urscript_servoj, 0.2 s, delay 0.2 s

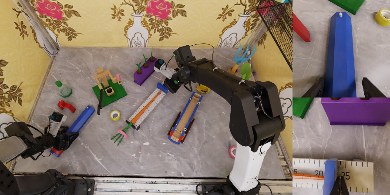R joints 21 120 89 -35 -18 -29, 440 -79 77, 26 44 -86, 82 -57 -4, 0. L joints 42 83 23 -19 45 63, 224 348 21, 57 -44 -70, -47 -87 16, 63. Camera 10 -9 726, 49 3 -87, 2 -100 -2
servoj([0.3626, 2.0871, 1.5603, -0.6087, -0.3209, -0.5028]) # right
rq_move(255) # right
servoj([0.7298, 1.4423, 0.3928, -0.3399, 0.7875, 1.0963]) # left
rq_move(76) # left

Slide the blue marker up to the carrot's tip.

servoj([0.3662, 2.0938, 1.5715, -0.6188, -0.3283, -0.5039]) # right
servoj([0.7349, 1.4524, 0.4197, -0.3619, 0.7899, 1.1029]) # left
rq_move(73) # left
